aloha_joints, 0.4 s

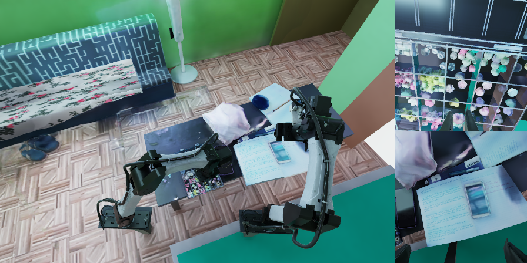R joints -12 78 99 -84 -6 -11, 277 -349 310, 47 1 -88, 2 -100 0, 92. L joints -62 122 93 -63 0 -90, 184 -40 40, -1 3 -100, 47 -88 -3, 11. Camera -142 -20 993, 52 2 -85, 3 -100 -1
[-1.083, 2.129, 1.628, -1.107, 0.002, -1.568, 0.12, -0.211, 1.358, 1.731, -1.474, -0.106, -0.199, 1.00]

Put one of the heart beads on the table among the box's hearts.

[-1.083, 2.117, 1.624, -1.108, 0.009, -1.566, 0.00, -0.211, 1.358, 1.731, -1.474, -0.106, -0.199, 1.00]
